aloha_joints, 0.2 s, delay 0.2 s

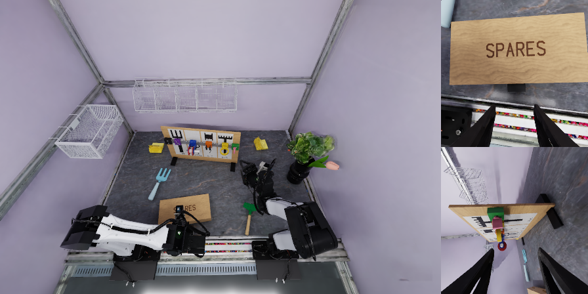R joints 14 78 18 48 -14 86, 356 -176 145, 87 45 -19, -16 -11 -98, 66. L joints -91 83 48 -61 -29 -99, 75 105 68, 47 9 -88, 10 -99 -4, 57. Camera -120 -66 886, 63 0 -77, -1 -100 -1
[-1.590, 1.442, 0.836, -1.073, -0.500, -1.724, 0.61, 0.244, 1.368, 0.323, 0.845, -0.247, 1.493, 0.71]

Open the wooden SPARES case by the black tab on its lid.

[-1.586, 1.430, 0.825, -1.048, -0.528, -1.743, 0.60, 0.271, 1.544, 0.353, 1.191, -0.175, 1.576, 0.71]
